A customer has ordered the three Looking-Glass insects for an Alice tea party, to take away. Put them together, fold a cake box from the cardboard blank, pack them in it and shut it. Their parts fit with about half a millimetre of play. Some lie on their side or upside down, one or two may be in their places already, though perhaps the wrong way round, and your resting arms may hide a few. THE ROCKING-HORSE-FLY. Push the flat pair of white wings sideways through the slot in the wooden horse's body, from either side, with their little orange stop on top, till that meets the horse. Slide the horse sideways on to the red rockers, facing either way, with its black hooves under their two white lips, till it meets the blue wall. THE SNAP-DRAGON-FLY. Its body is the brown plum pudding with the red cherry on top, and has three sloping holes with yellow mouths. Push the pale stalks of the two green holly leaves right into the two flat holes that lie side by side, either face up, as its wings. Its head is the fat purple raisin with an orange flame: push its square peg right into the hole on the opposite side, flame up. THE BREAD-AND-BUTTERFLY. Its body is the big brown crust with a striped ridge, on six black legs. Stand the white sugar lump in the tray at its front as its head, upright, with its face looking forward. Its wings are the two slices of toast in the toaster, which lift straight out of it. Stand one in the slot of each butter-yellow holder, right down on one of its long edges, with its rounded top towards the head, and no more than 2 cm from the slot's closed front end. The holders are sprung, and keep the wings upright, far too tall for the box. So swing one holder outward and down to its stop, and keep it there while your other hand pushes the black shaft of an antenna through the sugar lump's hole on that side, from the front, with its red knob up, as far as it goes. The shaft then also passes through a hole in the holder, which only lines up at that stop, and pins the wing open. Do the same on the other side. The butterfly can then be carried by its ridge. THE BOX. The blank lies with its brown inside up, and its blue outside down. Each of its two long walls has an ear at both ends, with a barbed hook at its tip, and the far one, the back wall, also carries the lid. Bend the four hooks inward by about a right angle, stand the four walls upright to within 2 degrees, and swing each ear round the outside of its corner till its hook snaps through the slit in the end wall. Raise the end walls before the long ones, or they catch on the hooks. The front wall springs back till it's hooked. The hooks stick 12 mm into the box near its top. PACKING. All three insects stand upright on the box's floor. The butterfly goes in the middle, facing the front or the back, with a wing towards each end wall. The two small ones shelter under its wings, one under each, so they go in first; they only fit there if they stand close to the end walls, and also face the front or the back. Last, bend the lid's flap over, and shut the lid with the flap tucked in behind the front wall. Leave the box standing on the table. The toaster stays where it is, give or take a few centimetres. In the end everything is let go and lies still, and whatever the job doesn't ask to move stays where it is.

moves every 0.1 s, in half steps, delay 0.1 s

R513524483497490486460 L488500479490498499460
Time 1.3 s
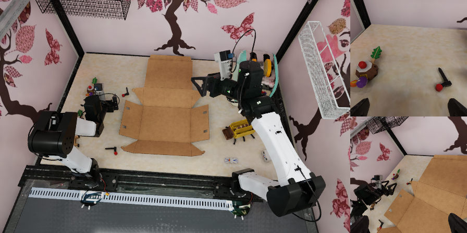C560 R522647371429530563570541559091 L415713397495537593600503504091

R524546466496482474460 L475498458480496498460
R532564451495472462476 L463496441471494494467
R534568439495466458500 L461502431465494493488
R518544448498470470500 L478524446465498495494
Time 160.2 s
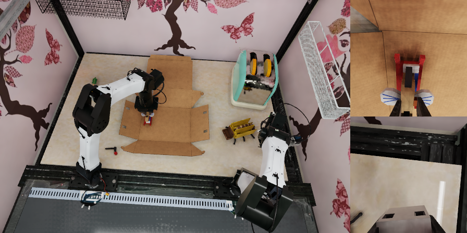C560 R606713325548587508516501401046 L468722376498600497600502495018

R452474524 L500500500500500500509
R436464533502496500500
R432470527500502500500
R433480519496506500500
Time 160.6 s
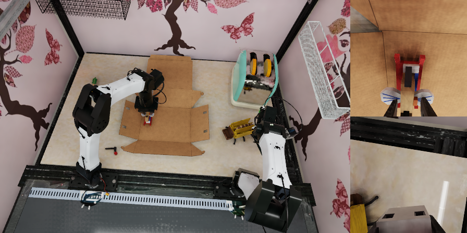C560 R598708332547587514523504403046 L468722376498600497600502495027

R431484517494508498500
R433486519496508496500
R433486521498508496500
R435488521498508494500
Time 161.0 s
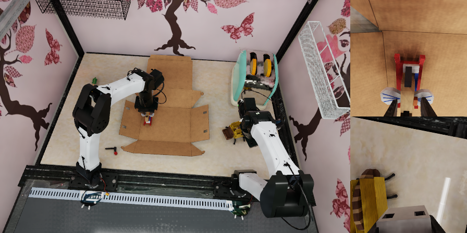C560 R585705338545588516528503404046 L468722376498600497600502495027

R436494523500508494500 L500494502
R436498525500506494500 L502486502
R438502525500506494500 L502482504
R438510529499504492500 L500476502502500500500
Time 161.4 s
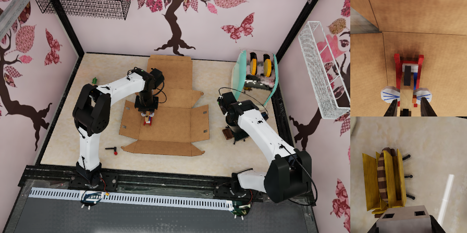C560 R572704345544588517530504405046 L469721377498600498600501495027

R442520528499504492500 L500472498
R454524524499504492500 L498472496
R479532516499504492500 L498458498
R497536512502504494500 L496450496
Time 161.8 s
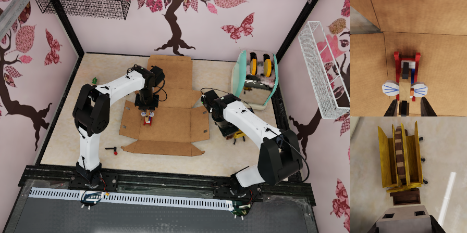C560 R561707350544588517531503405046 L469718377498600498600501495027

R509540507502504494500 L494448496
R512536501497502492500 L494460494
R514528495495502490500 L491464493
R514518493495500490500 L493464492
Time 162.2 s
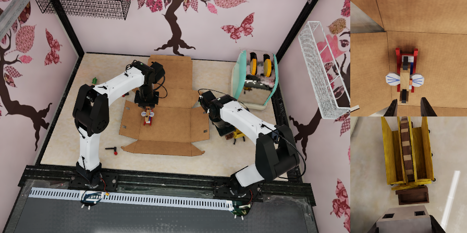C560 R560710352543588519530506405046 L469712377498600497600502495027

R515514489495502490500 L494462494500500500500
R517514487495502490500 L496462496
R517514487493502490500 L496464496
R517514487493500490500 L494470494
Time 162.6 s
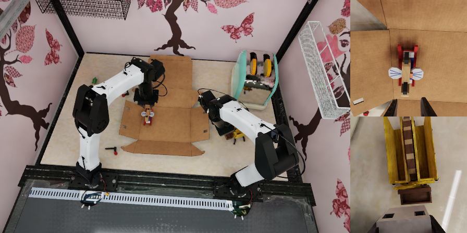C560 R559711353543588519530506405046 L469709377498600497600502495027

R517514487493500490500 L494472494
R517514487493502490500 L494478494
R517514485493502490500 L496482496
R519514485493502490500 L496486496
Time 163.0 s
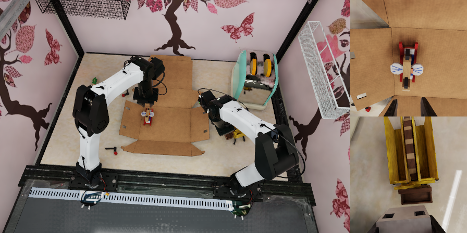C560 R559711353543588520530507405046 L469706377498600496600502495027

R519514485493500490500 L498486498
R517514485493500490500 L498488500
R517514485493502490500 L498488500
R517512485493502490500 L498488500
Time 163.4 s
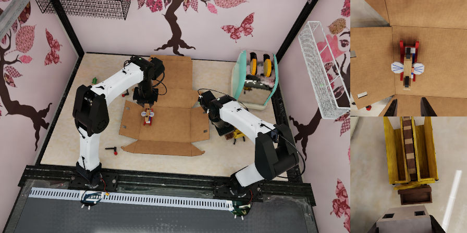C560 R559711353543588520530507405046 L469706376497600496600503495027

R517512485493502490500 L498488500
R517512485493500490500 L498488500
R517512487493500490500 L498488500
R517512485493500490500 L498488500
R517512485493502490500 L498488500
R517512485493502490500 L498488500
R517512485493502490500 L498488500
R517512485493500490500 L498492500
R517512485493500490500 L498496500
R517512487493500490500
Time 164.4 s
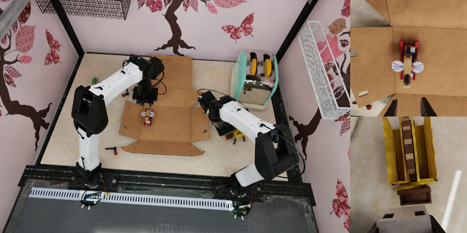C560 R560711352543588519530506405046 L469705376498600497600502495027

R515508489495500490500
R513508489495500492500
R513508489495502492500
R513508489495500492500
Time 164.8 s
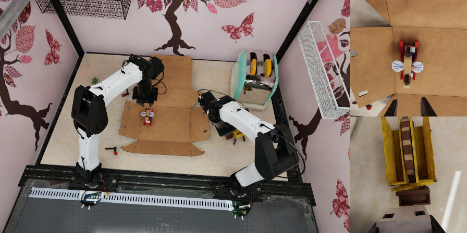C560 R560711352544588519530506405046 L469705376498600497600502495027

R513508489495500492500
R513508489495500492500
R513508489495500492500
R513508489495500492500
R511506491496500494500
R508504495
R504502498
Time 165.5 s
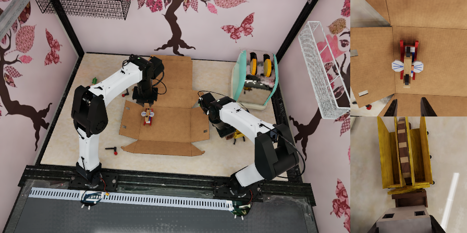C560 R561712351545587518530504405046 L469704376498600497600502495027

R504502498
R504502498
R504502496
R504502496
R504502498
R504502496
R504502498
R504502496
R502502498
R504508496498500498508
R506514498
R508518497
R508520501
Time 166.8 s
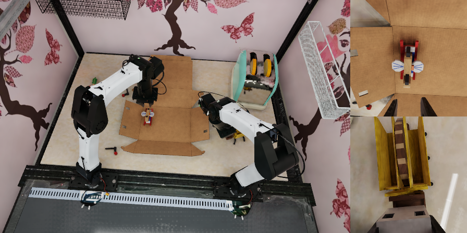C560 R562713351546587517530503405046 L469704376498600497600502495027

R506518504
R502512504
R498506506
R498504506
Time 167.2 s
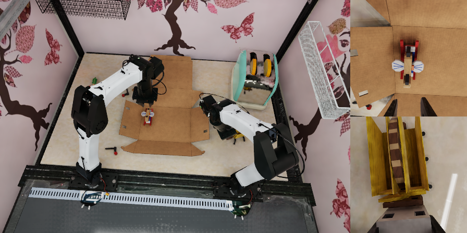C560 R563715350547587517529503404046 L469705376498600497600502495027

R498504504
R500504502
R500502502
hold
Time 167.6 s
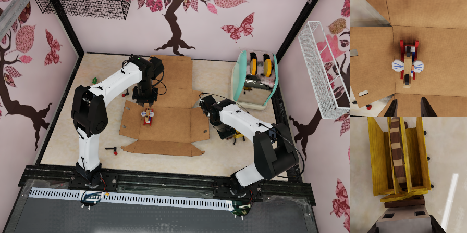C560 R563715351546587517529503404046 L469705376498600497600502495027

hold
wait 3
R500508502
R502514502500500498500
R502518502
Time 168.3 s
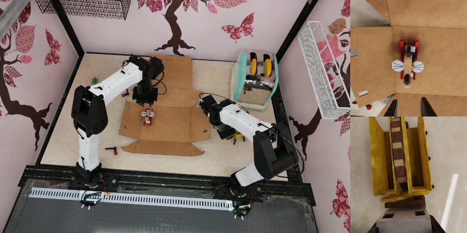C560 R563716351547587517530503405046 L469705376498600497600502495027

R502518502
R502510504
R500504504
hold
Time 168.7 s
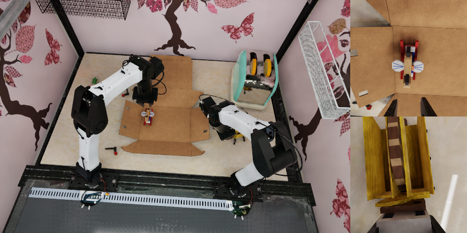C560 R563718351547586517530502405046 L469705376498600497600502495027

hold
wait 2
R500508500
R500512500
R500518500
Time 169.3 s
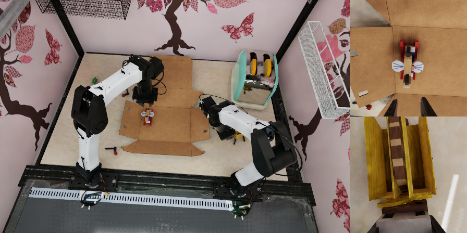C560 R563719351547586517530503405046 L469705376498600497600502495027

R500512500
R498506502
hold
hold
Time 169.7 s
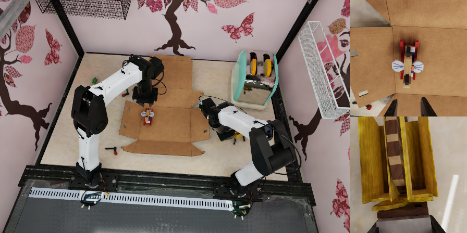C560 R563721351547586517530503405046 L469705376498600497600502495027

hold
R500504500
R500508500
R500508500
R500506500
R500504500
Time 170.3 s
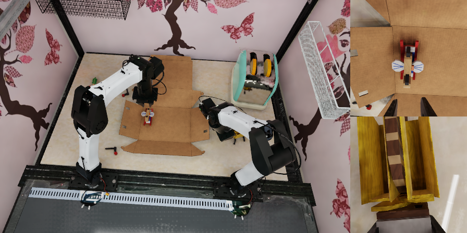C560 R563721351547586517530503405046 L469705376498600497600502495027

R500504500
R500504500500500500526
R500504500500500500526
R500504500500500500515
hold
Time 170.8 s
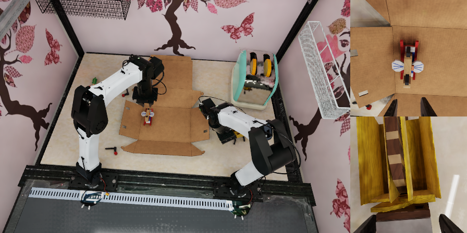C560 R563721351547586518530503405071 L469705376498600497600502495027

hold
hold
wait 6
R491482493
R481466489
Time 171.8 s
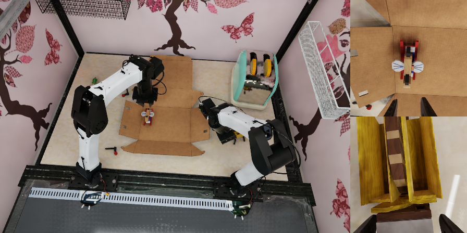C560 R563722351547586518530503405071 L469705376498600497600502495027

R473448488
R465434493
R475448494
R487464491
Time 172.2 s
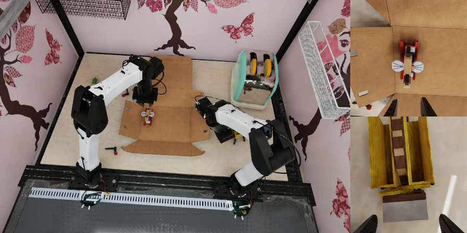C560 R560717350548586517531501405071 L469705376498600497600502495027

R495478490
R494482496
R490482501504502506500
R488482503504502506500
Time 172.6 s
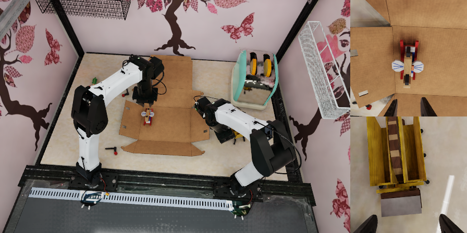C560 R560715349549586515530499405071 L469705376498600497600502495027

R488482503504502506500
R488484505506502506500
R488484505506502506500
R488484505506500506500
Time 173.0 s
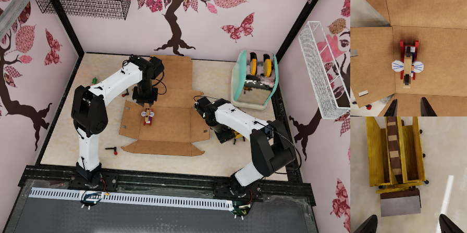C560 R561715349550586515530499405071 L469705376498600497600502495027

R488484505506500506500
R488484505506500506500
R488484505506500506500
R480470502504500506500 L511500485514506503500
R472454496504500506500 L522500472529510506500
R480440498503502510514 L531498462541516509500
R496436496499502514514 L544492469549516506500
R530446502496502520508 L537494483549512506500
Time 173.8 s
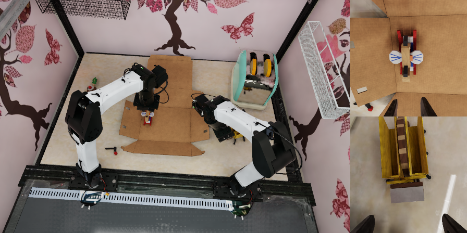C560 R558709350548586517531502405081 L471705368494600507599507487027

R557456510490502525500 L532498496544508505500
R569468515488498529500 L526498500540504505500
R566478521486492531500 L528498496540506505500
R560488528488486533500 L529496490542506505500
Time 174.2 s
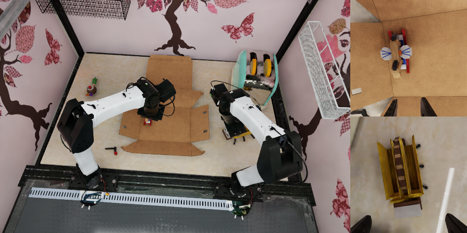C560 R569703351540591511523502403085 L475705363491596527597514480027

R544492529492484531500 L527494492538506503500
R522510530498482524500 L529492488542506503500
R504528528501482518500 L531490486546508505500
R496546526503486512500 L534490477553510506500
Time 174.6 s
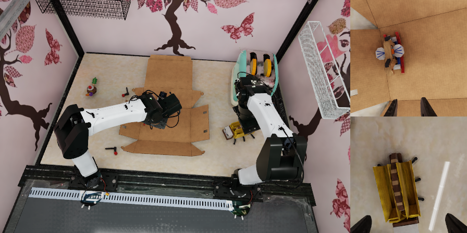C560 R579703353530595506524499403085 L479706358491589544595522476027

R498556522503490510500 L538488475555512506500
R497542518505494508500 L536486477557510506500
R494522521507496508500 L535486479556510504500
R494508521507498508500 L534484477556510504500
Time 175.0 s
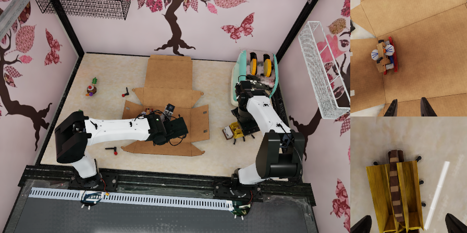C560 R579710353527596506529498404085 L484706351492577564590533471027

R493504517506498506500 L534486477557510506500
R493504513504498506500 L532488477555508506500
R493504513504498506500 L529496482549506506500
R493504511502498506500 L521500484543504507500
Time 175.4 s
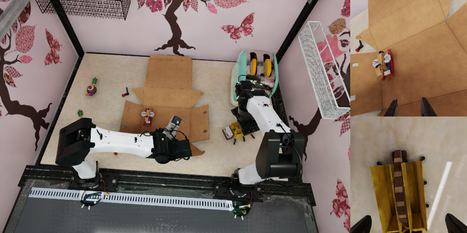C560 R579710355527596507529499404085 L490704345498559580587541472027

R493504511502500506500 L512500495530502504500
R493504509502500506500 L510500495526502504500
R493504509502500506500 L510502495524502504500
R493504509502500506500 L513504491525504506500
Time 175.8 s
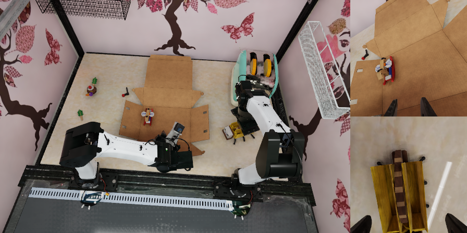C560 R579710355527596507530499404085 L492703342499548588585546475027

R493504509502500506500 L513508489523504506500
R493504509502500506500 L511508489523504506500
R495504508502500506500 L511508489523504506500
R497502508 L509508491519502507500
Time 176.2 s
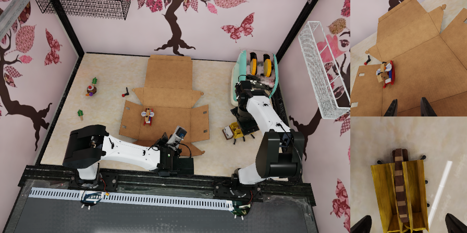C560 R579710355526596507530499404085 L494703340502541591584549477027

R498500506 L506508498514500505500
R500500504 L504506500510500503500
R500498504 L504504502508500503500
L504506502506500504500
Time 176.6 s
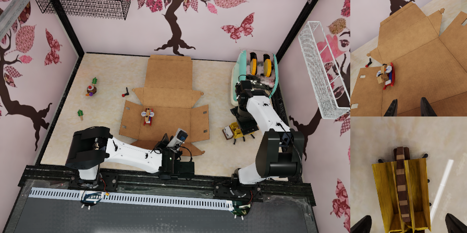C560 R578710355524597508529500404085 L494703340502537593583551478027

L502506500506500504500
L504506500506500504500
L504506500506500504500
L504506500506500504500
L504506500506500504500
L504506500506500504500
L504506500506500504500
L504506500506500504500
L504506500506500504500
L502504500
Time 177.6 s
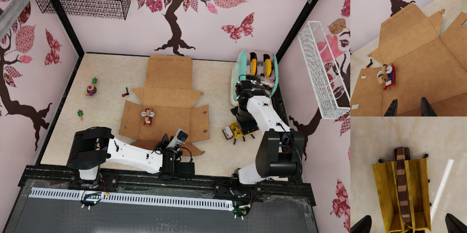C560 R578711355524597508530500404085 L494704340502535593583552479027

hold
hold
hold
hold
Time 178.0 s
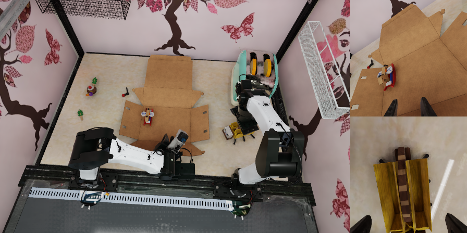C560 R578710356524597508530501404085 L494704340501534594583552480027

hold
R504514502
R508526503
R510536503
R508542497
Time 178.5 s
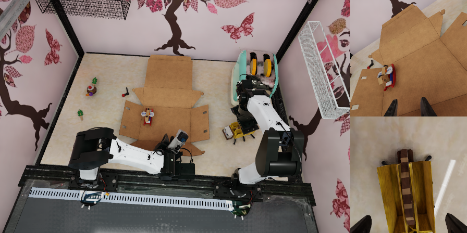C560 R579711357524597509529502404085 L494704340501534594583552480027

R506540494
R504528494
R504524494
R504526494
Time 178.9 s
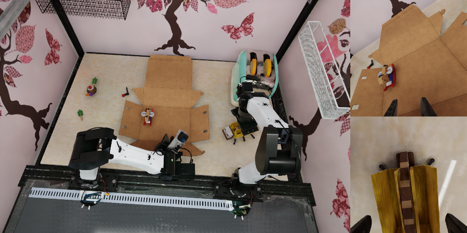C560 R580715358524597510529502404085 L494704340501534594583553480027

R503530490
R503532490
R503528490
R501522490
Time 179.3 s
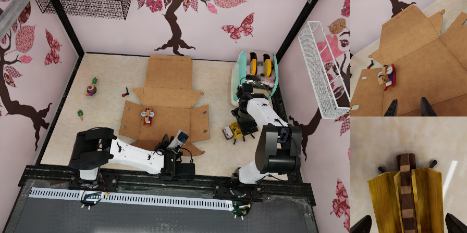C560 R581718358524597510529502404085 L494704340501534594583553480027

R501518490
R499514488
R499514486
R499514486
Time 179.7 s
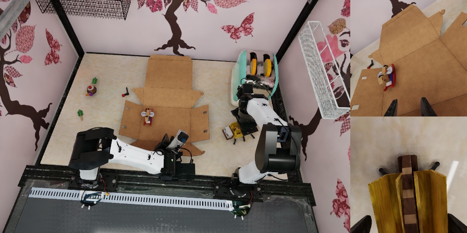C560 R581718359524596510529503404085 L494704340501534594583553480027

R499514484
R499514484
R499514484
R499514484
R499514484
R499510488
R500506494
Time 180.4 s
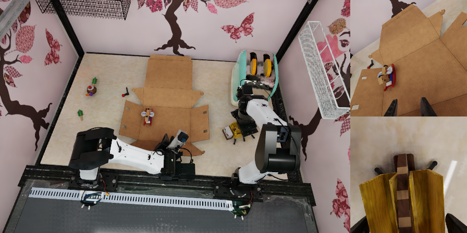C560 R581720357524597509529501404085 L494704340501534594583553480027

hold
hold
R500502498500500500492
R500502498500500500492
R500500498500500500484
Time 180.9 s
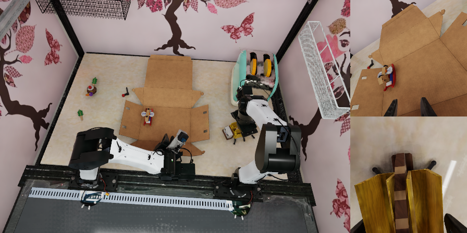C560 R581720357524597508529501404080 L494704340501534594583553480027

R500500500500500500484
R500500500500500500484
R500500500500500500484
R500500500500502500484
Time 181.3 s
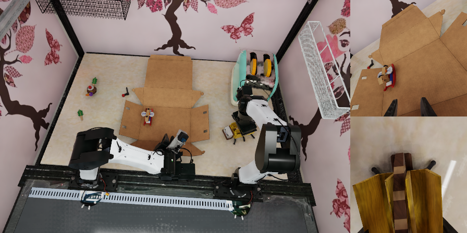C560 R581720357524597508529501404063 L494704340501534594583553480027

R500500500500500500492
R500500500500502500492
R500500500500500500492
hold
